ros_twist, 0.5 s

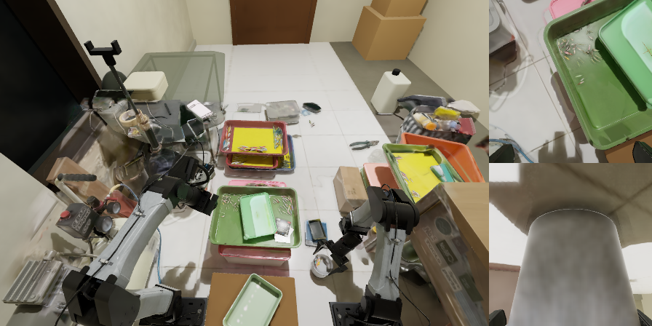R 197 -250 72, -35 58 -73, -87 -50 2, 92. L 304 222 404, 39 -18 -90, -42 -91 0, 91. Camera -69 48 1041, 65 4 -76, 3 -100 -3

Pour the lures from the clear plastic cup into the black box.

right_twist: {linear: {x: -0.014, y: -0.008, z: -0.007}, angular: {x: -0.02, y: 0.02, z: 0.00}}
right_gripper: {position: 0.092}
left_twist: {linear: {x: 0.000, y: 0.000, z: 0.000}, angular: {x: 0.00, y: 0.00, z: 0.00}}
left_gripper: {position: 0.092}
